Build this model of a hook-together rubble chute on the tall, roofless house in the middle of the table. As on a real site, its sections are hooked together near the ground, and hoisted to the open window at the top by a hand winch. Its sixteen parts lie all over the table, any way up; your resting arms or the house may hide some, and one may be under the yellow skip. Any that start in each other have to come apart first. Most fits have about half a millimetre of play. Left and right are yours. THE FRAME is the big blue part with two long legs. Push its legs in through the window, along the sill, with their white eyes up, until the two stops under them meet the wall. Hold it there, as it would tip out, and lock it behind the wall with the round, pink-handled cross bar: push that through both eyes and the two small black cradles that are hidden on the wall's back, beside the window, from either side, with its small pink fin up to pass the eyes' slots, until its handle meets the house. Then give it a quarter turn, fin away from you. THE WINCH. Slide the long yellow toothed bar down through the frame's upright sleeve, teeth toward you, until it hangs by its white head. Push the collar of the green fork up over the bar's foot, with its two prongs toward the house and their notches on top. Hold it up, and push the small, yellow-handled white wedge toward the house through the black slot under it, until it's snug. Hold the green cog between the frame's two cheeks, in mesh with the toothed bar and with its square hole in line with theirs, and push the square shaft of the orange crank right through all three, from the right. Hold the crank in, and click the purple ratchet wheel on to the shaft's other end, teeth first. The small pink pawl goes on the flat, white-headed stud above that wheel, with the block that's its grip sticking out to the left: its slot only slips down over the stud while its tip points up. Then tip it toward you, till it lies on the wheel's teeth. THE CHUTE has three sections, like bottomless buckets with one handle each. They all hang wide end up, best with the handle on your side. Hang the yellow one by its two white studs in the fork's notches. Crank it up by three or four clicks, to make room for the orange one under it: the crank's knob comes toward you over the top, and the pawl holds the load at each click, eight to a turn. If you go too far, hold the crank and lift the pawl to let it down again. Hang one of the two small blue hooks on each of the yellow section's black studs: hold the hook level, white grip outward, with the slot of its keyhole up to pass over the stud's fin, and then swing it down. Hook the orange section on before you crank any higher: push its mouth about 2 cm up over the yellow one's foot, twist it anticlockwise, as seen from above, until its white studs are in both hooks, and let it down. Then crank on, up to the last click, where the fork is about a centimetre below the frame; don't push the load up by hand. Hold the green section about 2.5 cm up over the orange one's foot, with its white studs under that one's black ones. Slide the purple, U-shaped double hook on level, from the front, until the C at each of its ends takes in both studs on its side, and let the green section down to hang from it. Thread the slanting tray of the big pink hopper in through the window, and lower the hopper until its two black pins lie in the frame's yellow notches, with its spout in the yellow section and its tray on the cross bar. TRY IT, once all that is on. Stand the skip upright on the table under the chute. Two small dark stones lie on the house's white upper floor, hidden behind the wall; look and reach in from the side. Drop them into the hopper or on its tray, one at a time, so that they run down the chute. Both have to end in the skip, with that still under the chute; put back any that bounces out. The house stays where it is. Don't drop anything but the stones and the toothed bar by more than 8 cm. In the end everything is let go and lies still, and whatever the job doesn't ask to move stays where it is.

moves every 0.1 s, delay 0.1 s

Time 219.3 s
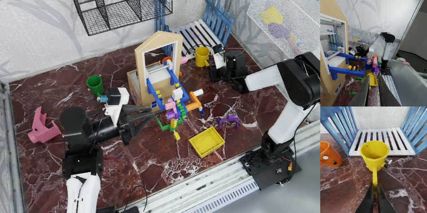C559 R551703420464553576590499543009 L490637324591502541541477411020

R497488504504500502492
R498490504503500501492
R498494503
R499496502
hold
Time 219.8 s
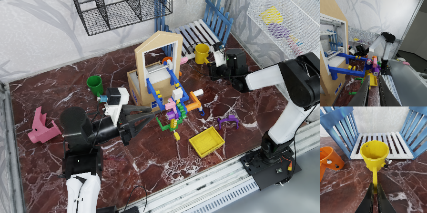C559 R550700421463551578590500543009 L490637324591502541541477411020

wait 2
R494500486500494500492 L498512506498496501500
R488500471499488499492 L497524513496492503500
R487502466498486499492 L497527515496491503500
R486507458496484498492 L497533516495491505500
R488513454494483496492 L498538515494491506500
